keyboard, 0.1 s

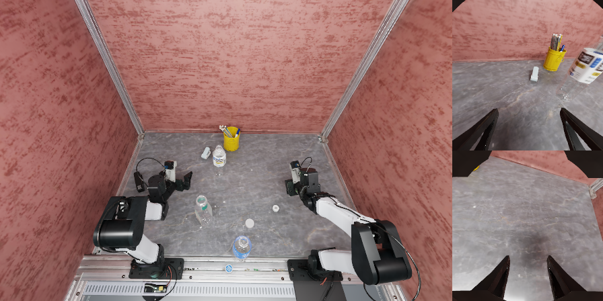R 331 791 470, -1 68 74, 97 -17 16, 55. L -201 771 503, 32 27 91, 95 -13 -30, 91. Camera 875, 1 77 64, 100 -2 0

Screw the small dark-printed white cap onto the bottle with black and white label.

R> a4 f1 s7 k3 q2 l1 x1 L> d6 r2 s1 i1 e2
